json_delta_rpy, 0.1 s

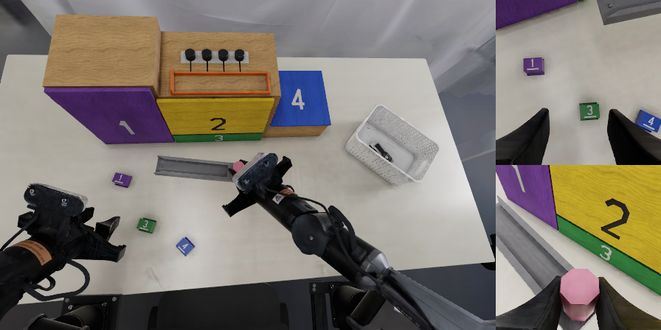R 303 -42 176, 64 50 -59, 61 -79 -1, 24. L 207 217 210, 46 -18 -87, -37 -93 0, 44. Camera 150 -6 707, 29 -10 -95, -5 -99 9

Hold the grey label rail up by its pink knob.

{"right": {"position": {"x": -16.5, "y": 3.6, "z": -20.3}, "rotation": {"roll": 0.0, "pitch": 0.1, "yaw": -2.0}, "grip": 0.00}}
